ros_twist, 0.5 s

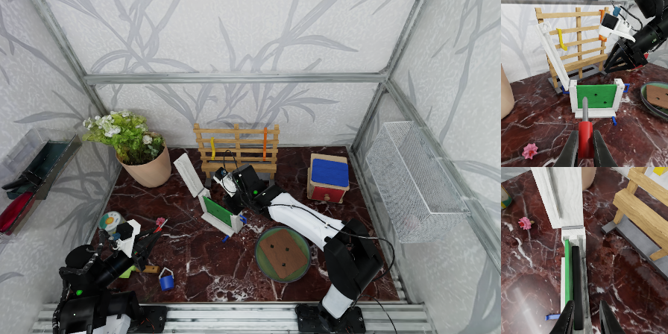R 341 18 178, 44 57 -69, 79 -61 1, 21. L 185 217 231, 80 -56 -21, -58 -82 0, 12. Camera -111 -71 898, 63 1 -78, 0 -100 -1

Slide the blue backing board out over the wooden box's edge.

right_twist: {linear: {x: 0.031, y: -0.120, z: 0.035}, angular: {x: -0.02, y: 0.04, z: -0.27}}
right_gripper: {position: 0.022}
left_twist: {linear: {x: 0.000, y: 0.000, z: 0.000}, angular: {x: 0.00, y: 0.00, z: 0.00}}
left_gripper: {position: 0.000}
